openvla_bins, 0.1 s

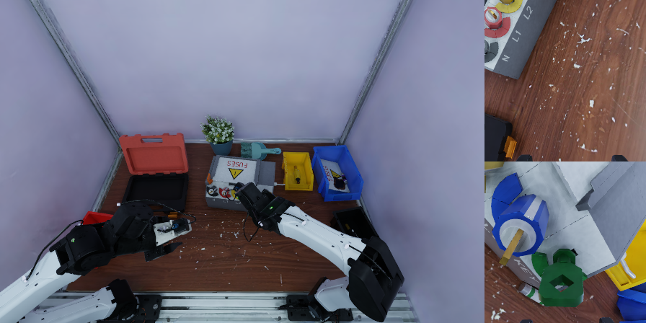R 81 140 817, 13 -8 99, 60 -79 -14, 41. L -192 214 666, 51 17 85, 30 88 -36, 48. Camera 877, -1 -64 -77

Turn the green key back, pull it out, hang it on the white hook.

128 128 132 128 127 128 119 128 128 128 128 128 128 138
